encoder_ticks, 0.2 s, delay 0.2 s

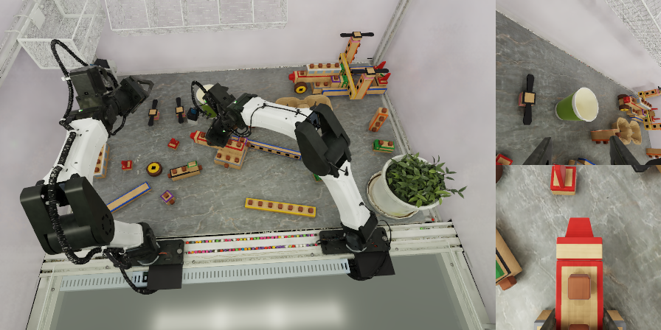R joints 46 129 104 -37 -12 -20, 353 116 74, 16 48 -86, 94 -35 -2, 31. L joints 10 79 62 -13 31 -34, 419 283 257, 81 -38 -45, 4 -73 69, 45. Camera -163 7 844, 47 -1 -88, -6 -100 -2
2572,3515,3235,1624,1911,1820,31,2159,2944,2749,1895,2398,1666,45

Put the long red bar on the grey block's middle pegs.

2571,3529,3240,1620,1911,1813,0,2159,2944,2749,1895,2398,1666,46
